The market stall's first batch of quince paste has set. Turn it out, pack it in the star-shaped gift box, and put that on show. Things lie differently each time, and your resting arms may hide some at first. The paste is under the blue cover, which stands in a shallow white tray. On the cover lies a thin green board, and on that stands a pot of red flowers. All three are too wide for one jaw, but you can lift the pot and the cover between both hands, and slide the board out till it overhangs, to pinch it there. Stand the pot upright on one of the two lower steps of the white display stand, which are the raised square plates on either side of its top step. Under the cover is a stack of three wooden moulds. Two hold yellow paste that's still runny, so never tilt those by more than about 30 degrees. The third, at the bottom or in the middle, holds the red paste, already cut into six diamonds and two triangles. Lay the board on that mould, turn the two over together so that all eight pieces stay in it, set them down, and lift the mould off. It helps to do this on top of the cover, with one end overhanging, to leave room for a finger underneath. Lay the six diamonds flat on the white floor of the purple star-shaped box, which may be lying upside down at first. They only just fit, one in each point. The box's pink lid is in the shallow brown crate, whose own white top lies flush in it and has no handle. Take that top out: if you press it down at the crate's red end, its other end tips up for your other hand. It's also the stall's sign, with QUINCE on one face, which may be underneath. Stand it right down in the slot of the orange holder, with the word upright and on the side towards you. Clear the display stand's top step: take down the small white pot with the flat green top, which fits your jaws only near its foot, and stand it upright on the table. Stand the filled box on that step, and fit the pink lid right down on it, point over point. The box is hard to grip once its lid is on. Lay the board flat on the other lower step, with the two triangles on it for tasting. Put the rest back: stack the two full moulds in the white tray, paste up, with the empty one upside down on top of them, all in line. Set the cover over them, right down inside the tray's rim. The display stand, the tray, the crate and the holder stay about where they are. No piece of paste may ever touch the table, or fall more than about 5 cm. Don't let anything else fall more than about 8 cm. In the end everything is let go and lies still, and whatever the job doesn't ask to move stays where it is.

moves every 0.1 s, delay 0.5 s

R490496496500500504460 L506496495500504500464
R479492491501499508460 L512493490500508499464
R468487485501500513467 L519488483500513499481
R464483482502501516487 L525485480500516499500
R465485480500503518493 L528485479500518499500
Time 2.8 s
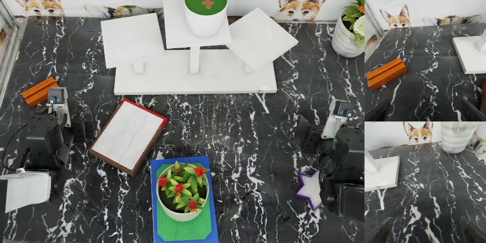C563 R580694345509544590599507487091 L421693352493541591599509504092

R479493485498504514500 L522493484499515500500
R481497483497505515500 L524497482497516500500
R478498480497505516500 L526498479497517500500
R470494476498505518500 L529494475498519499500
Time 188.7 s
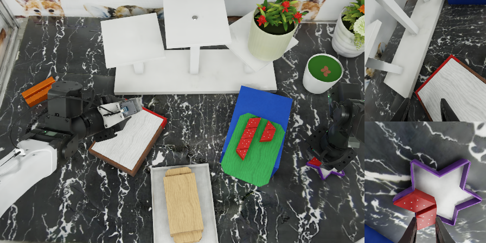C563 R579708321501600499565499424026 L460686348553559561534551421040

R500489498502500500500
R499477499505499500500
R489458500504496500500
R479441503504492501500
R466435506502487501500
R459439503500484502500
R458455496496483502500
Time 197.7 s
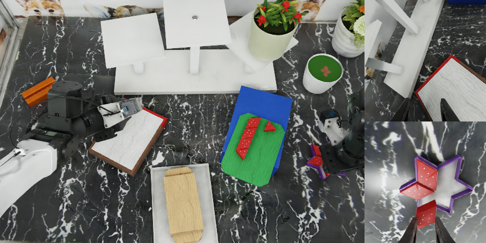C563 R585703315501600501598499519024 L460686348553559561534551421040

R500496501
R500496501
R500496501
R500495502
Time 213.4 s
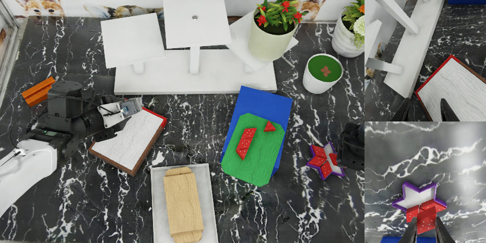C563 R590699319499600501472501404024 L460686348553559561534551421040

R504507497
R504506496
R503505495
R503505495
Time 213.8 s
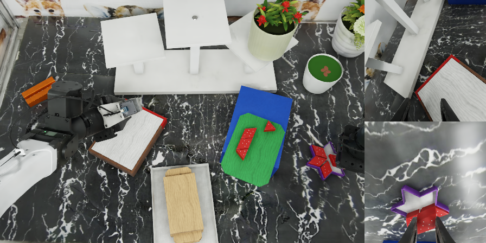C563 R591701319500600503470503405024 L460686348553559561534551421040

R503505495
R503504496
R503501498
R503500499
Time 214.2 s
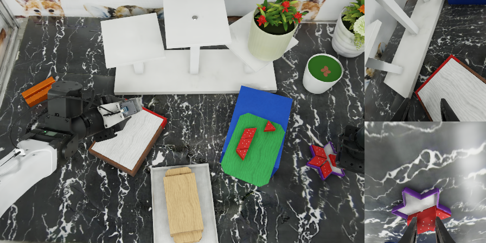C563 R591702319500600504469503405024 L460686348553559561534551421040

hold
hold
hold
hold
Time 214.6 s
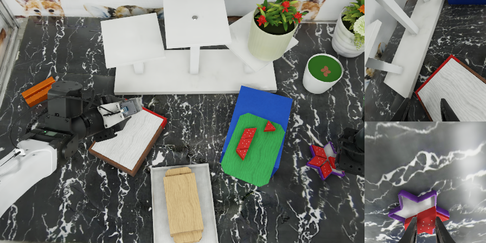C563 R591703318501600502468502405024 L460686348553559561534551421040

hold
R500502500
R501504501
R501503501
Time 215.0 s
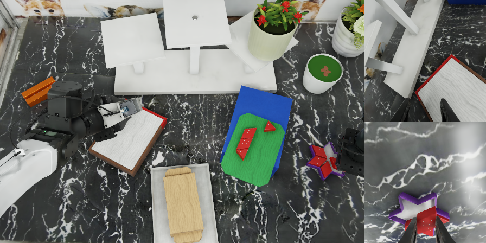C563 R592703318502600502468503405024 L460686348553559561534551421040

R501502501
R501502501
hold
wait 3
R499502501499499501500
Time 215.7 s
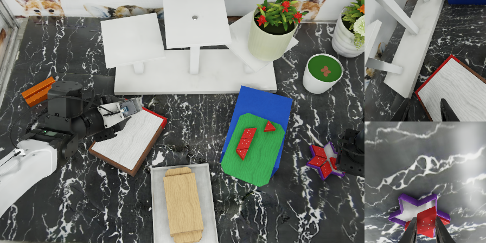C563 R592704318502600503467503406024 L460686348553559561534551421040

R498504501
R498506501498499501500
R498506502498499501500
R499506501
R500506501498499501500
R501505500
R502505498497499501500
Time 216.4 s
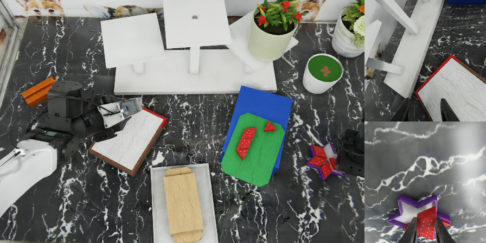C563 R592705318502600502467502406024 L460686348553559561534551421040

R502502498
R500501499
hold
hold
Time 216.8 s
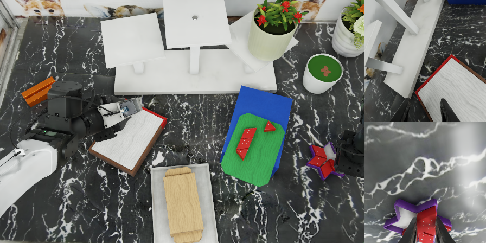C563 R592707318501600499467500405024 L460686348553559561534551421040

R500499500500499501514
R500499500500499501514
R500499500500500501510
R500500502
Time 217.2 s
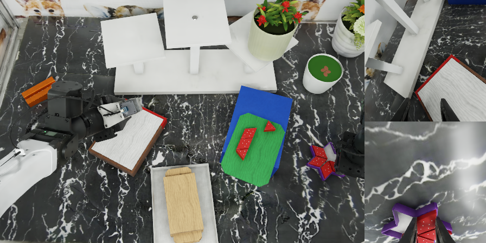C563 R593708317500600498468498405024 L460686348553559561534551421040

R500500503
R499500502
R497489503503499499500
R495478504506497499500
